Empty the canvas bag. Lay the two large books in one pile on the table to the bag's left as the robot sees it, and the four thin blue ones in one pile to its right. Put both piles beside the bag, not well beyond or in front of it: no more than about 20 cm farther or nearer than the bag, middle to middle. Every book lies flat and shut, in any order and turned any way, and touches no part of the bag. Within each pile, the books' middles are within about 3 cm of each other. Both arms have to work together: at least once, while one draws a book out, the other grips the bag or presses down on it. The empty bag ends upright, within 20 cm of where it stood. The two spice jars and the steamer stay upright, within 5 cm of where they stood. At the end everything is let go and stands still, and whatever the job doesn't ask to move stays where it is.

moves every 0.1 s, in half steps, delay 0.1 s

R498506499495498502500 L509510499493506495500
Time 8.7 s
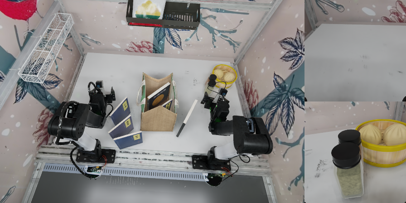C560 R598700376522525594597508475094 L433700385488525596599505511093

R496510499492496505500 L518518498487512489500
R501494503491496507500 L523512500485516483500
R507468509495498507500 L528496505486520475500
R526434523499502504500 L528472511487516472500
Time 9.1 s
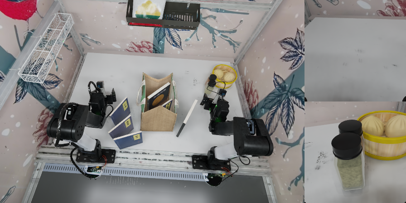C560 R598701375520530593597509476094 L436701384495530595600501506093

R540418530500504500500 L532460512485516466500
R548414531497506497500 L528454511484506470500
R549420530493506495500 L523454507480496473500
R542428525490506492500 L532456500479492477492
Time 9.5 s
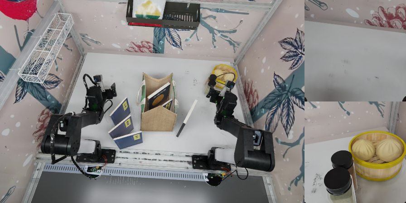C560 R606686381525527593596509472094 L439690387503531595599487502093

R539432521492504493500 L543452493478490481492
R533440515494504493500 L553448484476488484490
R530444512497504492500 L555444479476484489494
R522448509500502494500 L560444467477484493491
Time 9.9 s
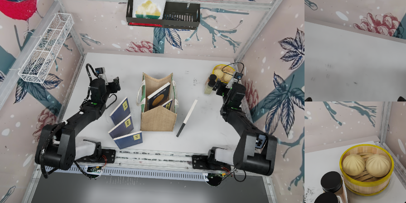C560 R611678384529529591595506468094 L451678387507536593597477502080

R517450507506502496500 L561446459477484498494
R513454505508502495500 L565448448478486502491
R509456505510500495500 L569444443479488505494
R507456505510500495500 L577448435478492513490
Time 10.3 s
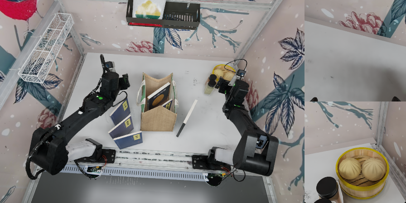C560 R613676385530529591594505467094 L468666381509542590597475502069

R507456505510500495500 L580454432479496520492
R504458506510500495500 L588472429480502531489
R505460504510500495500 L588484427480506540493
R505460504510500495500 L589490425484510541490
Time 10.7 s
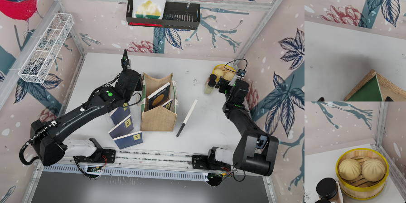C560 R613675385530529591594505467094 L489656370514550586598482494055

R505460504510500495500 L590490423488512542493
R505460504510500495500 L591492421493512540491
R505460504510500495500 L593494420496514537495
R505464504510500497500 L595500421500512534500
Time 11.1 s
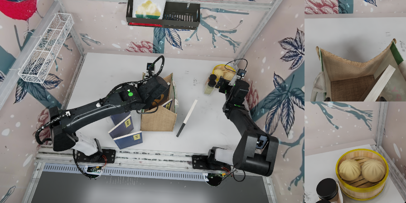C560 R613673385530528591594505467094 L511653357518556581598497480044

R505474504507500498500 L595502421503512531500
R501488503 L594506423504510523500
R499496502 L591510426504508517500
L577514435505502508500
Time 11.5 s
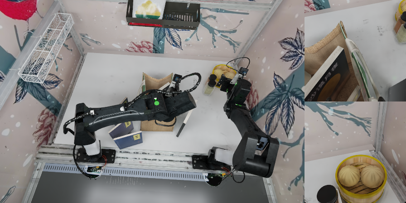C560 R614671385531525592594505467094 L532653342523558578595505468044

L569516443503500503500
L552518456503496499500
L543514465501496496500
R499498502 L528510479
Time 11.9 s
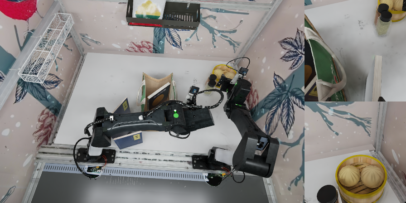C560 R614671385531525592594505467094 L545657332527559576594502465044

L520506486504498500500
L508502495506498502500
L500500500505496504500
L497500503505496504500
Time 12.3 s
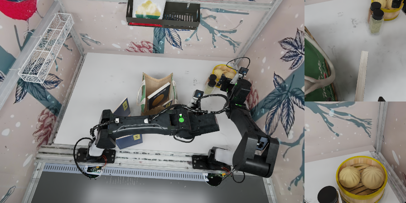C560 R614670386530525592594505468094 L548657330529559576593500464044

L497500503505496504500
L492502503506496507500
L492502503506496507500
L492504503506496507500
R500504500 L492504503506496507500
R500504500 L492504503506496507500
R500504500 L492502503506496507500
L492504503506496507500
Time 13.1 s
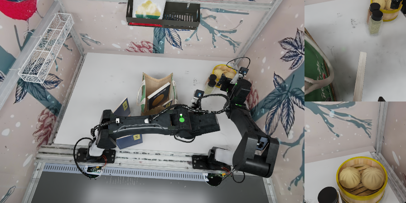C560 R614670386530524592594505468094 L549657330529559576594500465044

L495502502505498504500
R500504500 L495502502505498504500
L495502502505498504500
L498510499500500504500
L503520497498500506500
L508538497495502507500
L514556497493502508500
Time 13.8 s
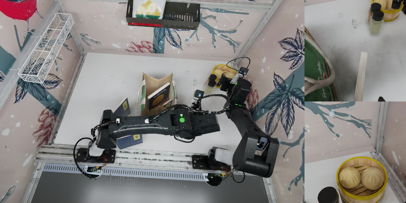C560 R614670386530524592594505468094 L549658330528559576594500465044

L515568499492502510500
L516574504493502508500
L512568509495500507500
L510560513
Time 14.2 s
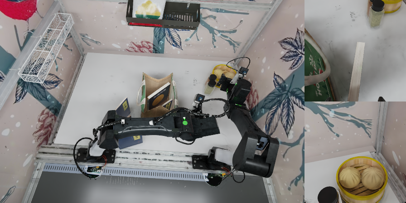C560 R614670386530524592594505468094 L551667329527562574593503463044

L508550518502498501500
L506548517
L502540516
L501528513504500501500
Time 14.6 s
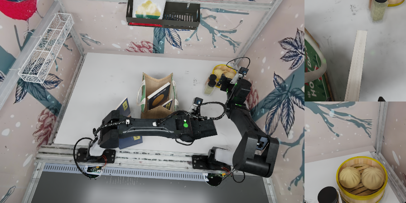C560 R614670386530524592594505468094 L551675331526562574593504464044

L498520512
L493516508502498505500
L490508509502498507460
L488504508502498507460
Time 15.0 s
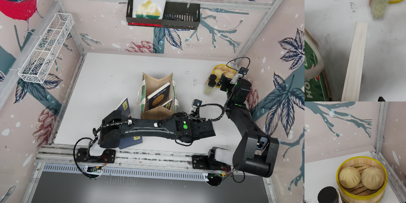C560 R614670386530524592594505468094 L552678331526562574593504464022

L488504508502498507478
L488510508502498507488
L488510508500498506488
L488510508500498506488
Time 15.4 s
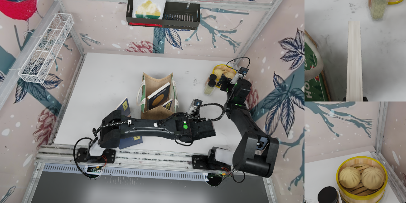C560 R614670386530524592594505468094 L552677331526562574593504464013

L490502509498496499490
L495494509498494495490
L499470514499490480490
L502444518500486468490
L504432517494484459490
L505420515492484454490
L501412513494486455490
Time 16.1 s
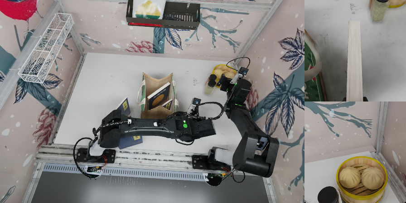C560 R614670386530524592594505468094 L552677332527562573595495469013

L499404513496488455490
L499406514500490461490
L496414516502492468490
L497428514503494475490
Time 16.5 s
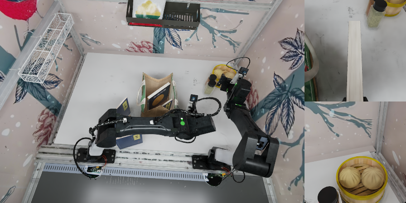C560 R614670386530524592594505468094 L552671333532561573595484472013

L499436513504496478490
L500438511503496480490
L500438511503496480490
L498438512503496480490
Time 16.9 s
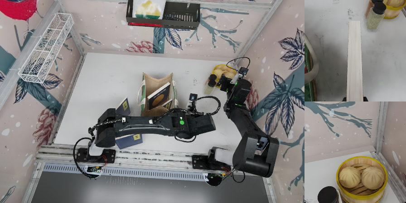C560 R614670386530524592594505468094 L552671333532560573595484472013

L498440512503496480490
L498440512503496480490
L498440512503496480490
L498440512503496482490
L496440511503496482490
L496444509505496482490
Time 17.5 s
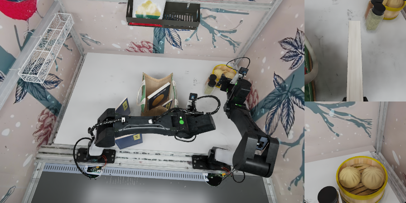C560 R614670386530525592594505468094 L552669333533560573594482473013

L500452506504496484490
L502458507503496486490
L500460506502498488490
L500460506502498488490
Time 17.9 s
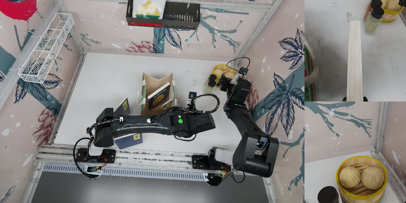C560 R614670386530525592594505468094 L552668334533559573594480473013

L500460506502498488490
L500460506502498488490
L500460506502498488490
L500460506502498488490
L500462504502498488490
L500470504504498491490
L501484503502498494490
L501498503
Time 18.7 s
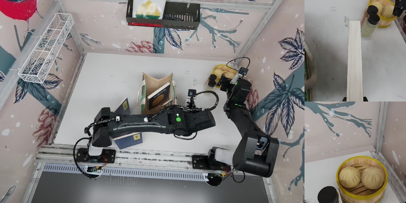C560 R614670386530525592594505468094 L552663334536557574593476473013

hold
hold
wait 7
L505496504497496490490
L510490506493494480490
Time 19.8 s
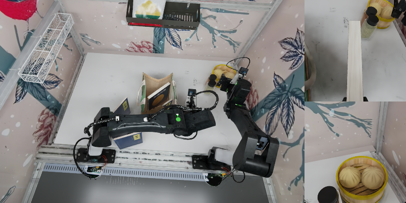C560 R614670386530525592594505468094 L552663334536557574593475474013

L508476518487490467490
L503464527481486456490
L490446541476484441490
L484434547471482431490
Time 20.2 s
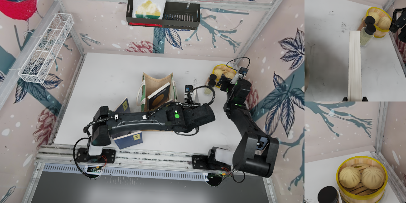C560 R614670386530525592594505468094 L552656340540552576588455484000

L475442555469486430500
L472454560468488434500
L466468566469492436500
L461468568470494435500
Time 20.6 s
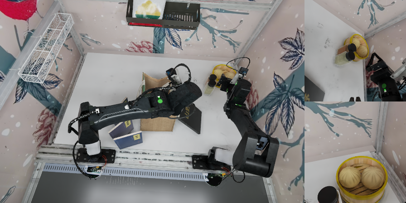C560 R614670386530525592594505468094 L544640354547540578563422502000

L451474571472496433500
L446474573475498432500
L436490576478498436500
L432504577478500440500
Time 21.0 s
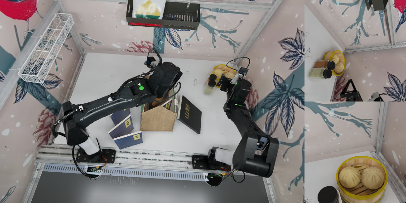C560 R614670386530525592594505468094 L529631370549528582530406515000

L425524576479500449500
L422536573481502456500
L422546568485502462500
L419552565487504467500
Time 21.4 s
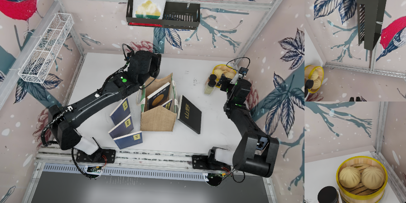C560 R614670386530525592594505468094 L508631387544521587502402522000

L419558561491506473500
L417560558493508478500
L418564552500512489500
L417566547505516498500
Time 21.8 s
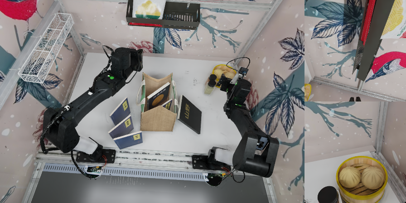C560 R614670386530525592594505468094 L487638400537517591488403523000

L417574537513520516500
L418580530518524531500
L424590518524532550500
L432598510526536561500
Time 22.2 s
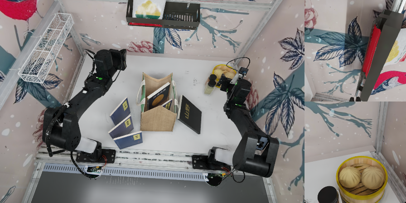C560 R614670386530525592594505468094 L465647408532513594495401515000

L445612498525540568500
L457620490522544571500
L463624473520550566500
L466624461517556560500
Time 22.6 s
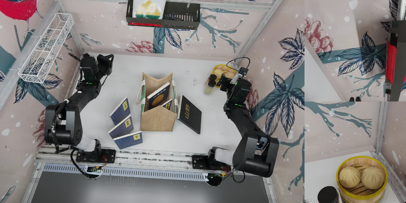C560 R614670386530525592594505468094 L449661409535514593527404505000

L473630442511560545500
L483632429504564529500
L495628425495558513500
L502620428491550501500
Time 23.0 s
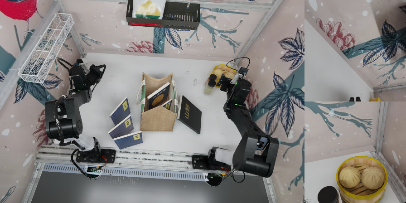C560 R614670386530525592594505468094 L436678403546520587543410497000

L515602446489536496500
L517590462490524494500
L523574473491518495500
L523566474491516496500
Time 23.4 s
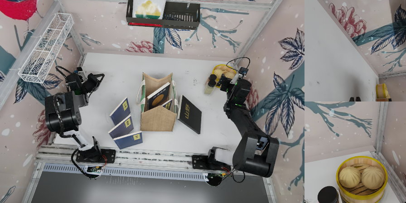C560 R614670386530525592594505468094 L434689400551522583542409498000

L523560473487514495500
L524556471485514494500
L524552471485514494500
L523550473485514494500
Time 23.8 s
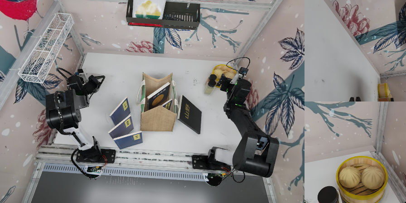C560 R614670386530525592594505468094 L434692399551523583542409499000

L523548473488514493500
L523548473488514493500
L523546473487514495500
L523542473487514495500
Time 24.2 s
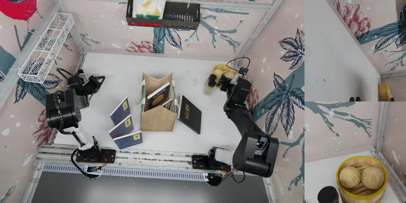C560 R614670386530525592594505468094 L434693399551523583542409499000

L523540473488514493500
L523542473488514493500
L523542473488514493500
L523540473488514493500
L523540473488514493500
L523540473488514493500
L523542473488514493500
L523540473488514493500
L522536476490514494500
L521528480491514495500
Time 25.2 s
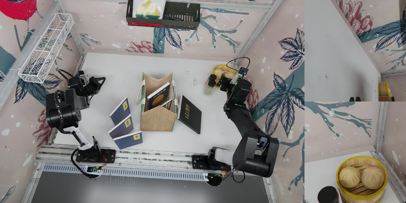C560 R614670386530525592594505468094 L434694398552524582541409501000

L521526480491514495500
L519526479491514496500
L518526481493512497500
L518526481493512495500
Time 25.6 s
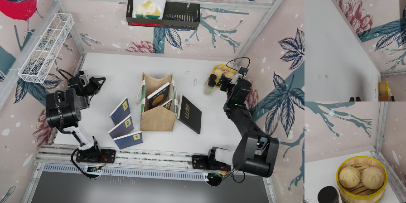C560 R614670386530525592594505468094 L435695398552525582542409501000

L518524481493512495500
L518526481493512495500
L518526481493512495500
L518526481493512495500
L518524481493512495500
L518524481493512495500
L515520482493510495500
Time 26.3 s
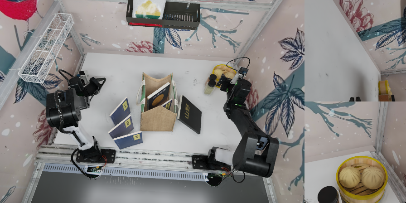C560 R614670386530525592594505468094 L435696398553525581541409501000

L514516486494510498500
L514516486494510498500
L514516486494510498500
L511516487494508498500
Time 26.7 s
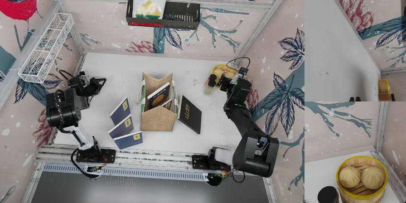C560 R614670386530525592594505468094 L435696398554525581541409501000

L511516487495508496500
L511518487493508495500
L511516487495508496500
L511516487495508496500
L511516487495508496500
L511516487495508496500
L517520485493508502500
L519520484491506507500
L540500481495508518500
